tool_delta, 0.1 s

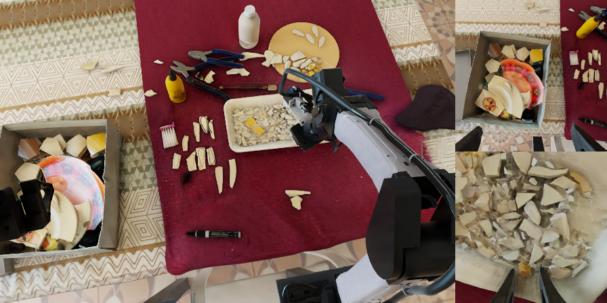R 190 717 269, -8 98 19, 85 -3 53, 25. L -320 428 66, -11 87 48, 98 2 19, 92. Camera 743, -1 95 30, 100 1 0

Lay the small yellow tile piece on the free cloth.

R500500503502501499501 L500500500
